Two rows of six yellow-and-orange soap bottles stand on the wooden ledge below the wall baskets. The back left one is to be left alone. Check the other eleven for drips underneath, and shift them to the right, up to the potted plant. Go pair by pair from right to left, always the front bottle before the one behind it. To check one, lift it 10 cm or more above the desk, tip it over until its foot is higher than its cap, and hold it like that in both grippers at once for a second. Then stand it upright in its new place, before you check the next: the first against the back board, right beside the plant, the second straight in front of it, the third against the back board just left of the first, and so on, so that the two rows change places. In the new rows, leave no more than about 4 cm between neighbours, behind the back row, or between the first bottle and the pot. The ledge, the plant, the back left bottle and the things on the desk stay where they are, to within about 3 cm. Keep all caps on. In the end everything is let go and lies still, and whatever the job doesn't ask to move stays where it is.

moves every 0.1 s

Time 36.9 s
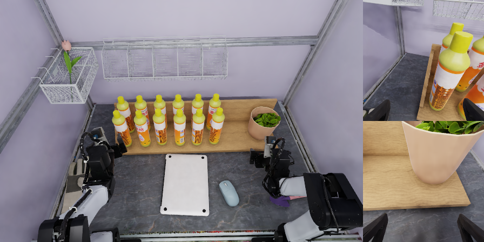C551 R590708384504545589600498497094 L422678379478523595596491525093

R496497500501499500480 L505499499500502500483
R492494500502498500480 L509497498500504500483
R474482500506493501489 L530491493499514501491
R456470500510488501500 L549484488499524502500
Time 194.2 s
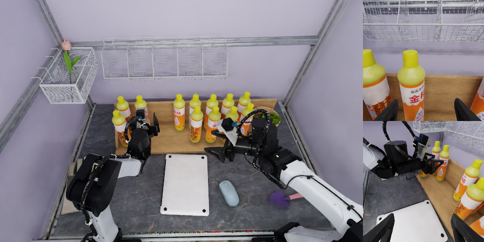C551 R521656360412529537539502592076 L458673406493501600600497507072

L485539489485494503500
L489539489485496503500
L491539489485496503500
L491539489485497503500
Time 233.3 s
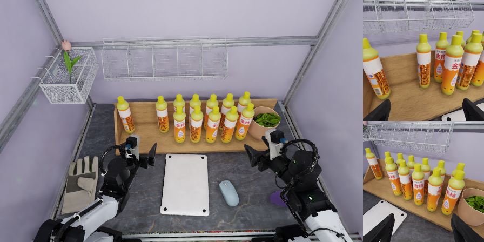C551 R562656360457518588590500544076 L462674372529507596596500471093

hold
hold
hold
hold
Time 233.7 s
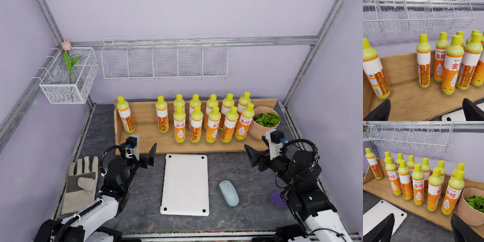C551 R562656360457518588590500544076 L462674372529507596596500471093

done
